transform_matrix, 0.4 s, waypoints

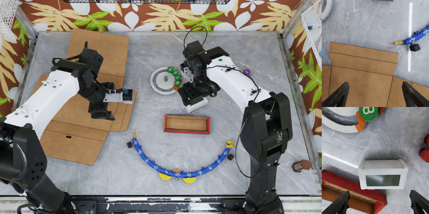R 386 -138 73, 1 2 -100, 44 -90 -1, 92. L 329 160 110, -1 -34 -94, -100 3 0, 75. Camera -4 -2 854, 41 -1 -91, -1 -100 0
right matrix: 0.896 0.445 0.013 0.386 0.445 -0.896 0.022 -0.138 0.021 -0.014 -1.000 0.073; gripper: 0.092
left matrix: -0.031 -0.999 -0.011 0.329 -0.940 0.033 -0.340 0.160 0.341 -0.001 -0.940 0.110; gripper: 0.075

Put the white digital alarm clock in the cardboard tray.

right matrix: 0.892 0.451 0.023 0.390 0.450 -0.893 0.020 -0.137 0.029 -0.008 -1.000 0.070
left matrix: -0.032 -0.999 -0.011 0.329 -0.940 0.033 -0.341 0.160 0.341 -0.001 -0.940 0.110
